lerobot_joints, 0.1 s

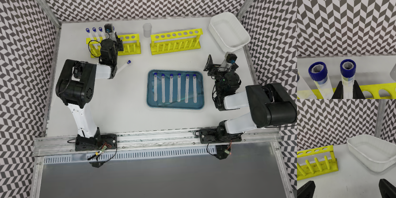R joints 3 91 10 76 10 5, 361 -319 139, 99 -13 -10, -14 -99 -7, 92. L joints -15 118 56 52 -13 -2, 538 200 127, 98 -4 -18, -3 -100 1, 15. Camera -46 52 836, 30 -2 -95, -6 -100 0
{"right_j1.pos": 2.7, "right_j2.pos": 90.8, "right_j3.pos": 9.9, "right_j4.pos": 75.8, "right_j5.pos": 10.4, "right_j6.pos": 4.8, "right_grip.pos": 100, "left_j1.pos": -15.3, "left_j2.pos": 117.5, "left_j3.pos": 55.9, "left_j4.pos": 52.0, "left_j5.pos": -13.0, "left_j6.pos": -2.4, "left_grip.pos": 16}

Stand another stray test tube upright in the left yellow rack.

{"right_j1.pos": 2.7, "right_j2.pos": 90.8, "right_j3.pos": 9.9, "right_j4.pos": 75.8, "right_j5.pos": 10.4, "right_j6.pos": 4.8, "right_grip.pos": 100, "left_j1.pos": -15.4, "left_j2.pos": 117.7, "left_j3.pos": 56.1, "left_j4.pos": 51.6, "left_j5.pos": -13.1, "left_j6.pos": -2.3, "left_grip.pos": 30}
